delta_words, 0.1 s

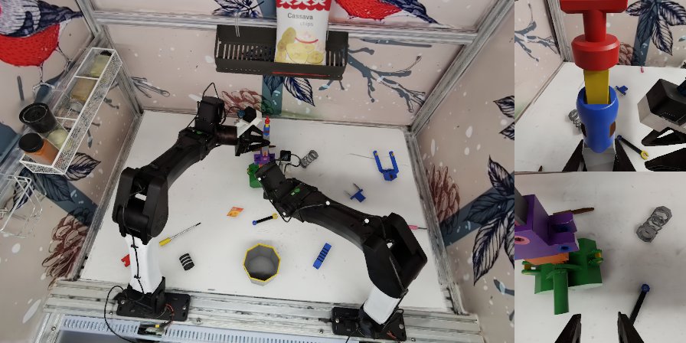R 83 809 461, 3 71 70, 100 5 -8, 29. L 33 696 543, 96 26 6, 6 0 -100, 18. Camera 935, 1 85 53, 100 -1 0

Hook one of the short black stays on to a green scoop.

R right 46 down 1 near 25 tipnear 12 cw 7 tipleft 3 open 1 L right 8 up 1 away 8 cw 3 close 18
